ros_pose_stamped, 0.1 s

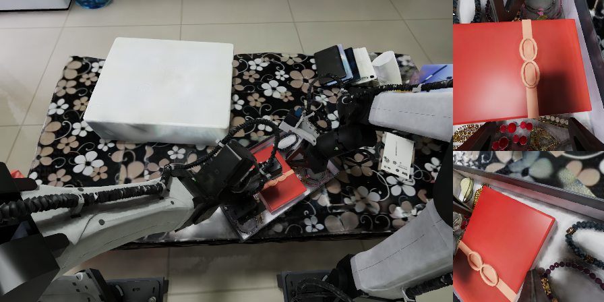R 290 -182 35, 2 61 -79, 77 -51 -38, 0. L 212 -79 28, 20 -58 -79, -92 -39 5, 77. Camera 52 0 566, 46 -3 -89, -4 -100 2
right_pose: {position: {x: 0.2895, y: -0.1816, z: 0.0348}, orientation: {x: -0.858, y: -0.399, z: -0.146, w: 0.290}}
right_gripper: {position: 0.0000}
left_pose: {position: {x: 0.2120, y: -0.0785, z: 0.0276}, orientation: {x: 0.794, y: -0.515, z: 0.254, w: 0.199}}
left_gripper: {position: 0.0770}

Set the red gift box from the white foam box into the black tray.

right_pose: {position: {x: 0.2931, y: -0.1949, z: 0.0387}, orientation: {x: -0.860, y: -0.397, z: -0.137, w: 0.290}}
left_pose: {position: {x: 0.2098, y: -0.0790, z: 0.0425}, orientation: {x: 0.778, y: -0.527, z: 0.270, w: 0.211}}
left_gripper: {position: 0.0760}
